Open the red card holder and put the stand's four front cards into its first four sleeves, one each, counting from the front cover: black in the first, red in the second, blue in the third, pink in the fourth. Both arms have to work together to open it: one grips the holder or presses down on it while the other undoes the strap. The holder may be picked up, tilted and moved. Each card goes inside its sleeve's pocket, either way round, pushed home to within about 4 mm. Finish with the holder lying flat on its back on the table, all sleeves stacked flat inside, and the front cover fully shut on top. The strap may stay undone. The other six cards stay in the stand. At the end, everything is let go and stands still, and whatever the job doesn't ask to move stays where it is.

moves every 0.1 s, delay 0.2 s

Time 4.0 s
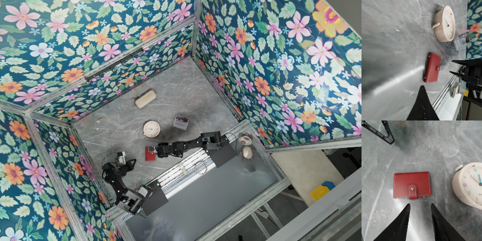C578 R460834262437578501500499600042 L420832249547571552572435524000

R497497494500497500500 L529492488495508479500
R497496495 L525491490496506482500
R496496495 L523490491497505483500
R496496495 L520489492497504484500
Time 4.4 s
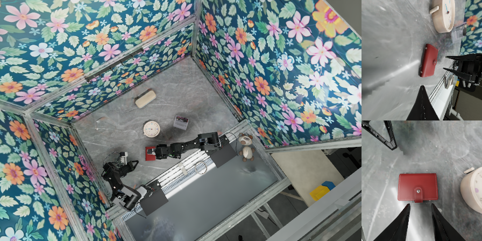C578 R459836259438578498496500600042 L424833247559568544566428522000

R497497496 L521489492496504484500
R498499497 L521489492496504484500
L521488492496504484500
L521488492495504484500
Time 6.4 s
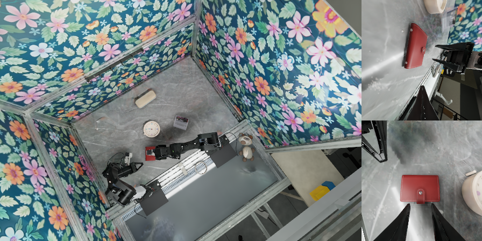C578 R458835258438578497494500600042 L433831243577554534550416522000

R490509500
R487513499500500500494
R486513500500500501494
R487508500
R490502501
R492500501
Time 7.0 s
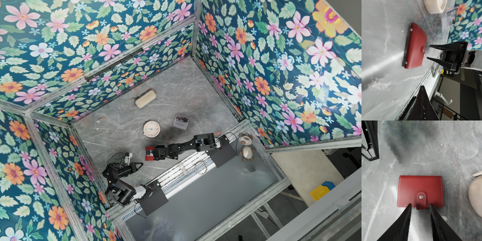C578 R455840258440580497494500600037 L433831243577554534550416522000

R493502502
R494504502
R494506502
R494506502
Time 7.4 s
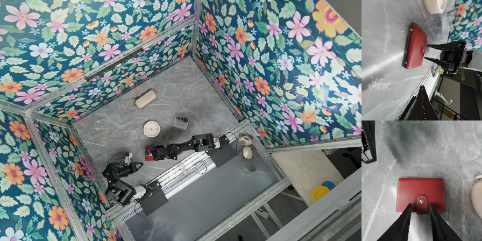C578 R454841257439579497494500600037 L433831243577554534550416522000

R494505502
R495503503499500502494
R497503503499500501494
R498503503500501500488
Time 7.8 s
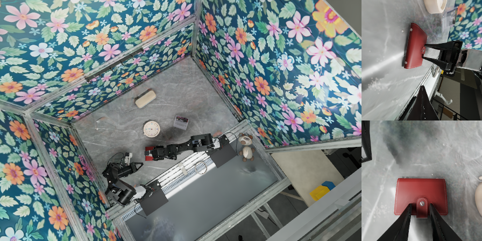C578 R453842257438579496494500600036 L433831243577554534550416522000

R499503503500501500488
R499503504500501500490
R500503505500501500495
R500503503
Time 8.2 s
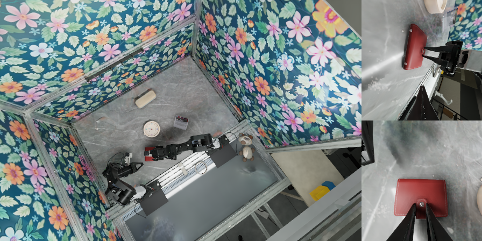C578 R452842257438578495493501600021 L433831243577554534550416522000

R500503503
R501503502501500500507
R501503502501500500504
R502503502
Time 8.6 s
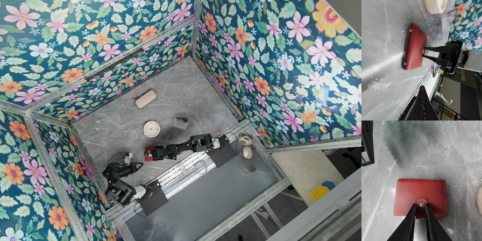C578 R452842257438578495494501600021 L433831243577554534550416521000

R502503502
R503503501
R503503501
R503503501
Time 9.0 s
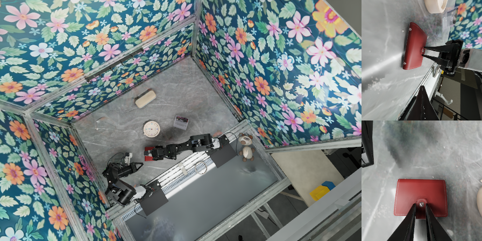C578 R451842257437578495493501600021 L433831243577554534550416522000

R503503501
R503503500
R503503500
R503503500
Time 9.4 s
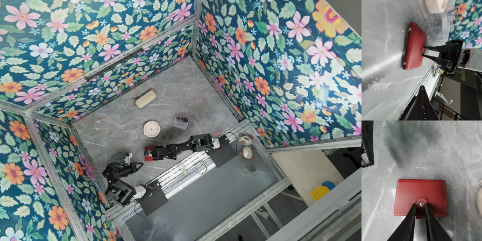C578 R451842257437577495493501600021 L433831243577555534550416522000

R503503501
R503503501
R503502500
R503503500
R503503501
R503503500
R503502500
R503502501
R505496500
R507490500
R508484500
R510478500
R516479498500493499500
R519479495500486501500
R521479492499480503500
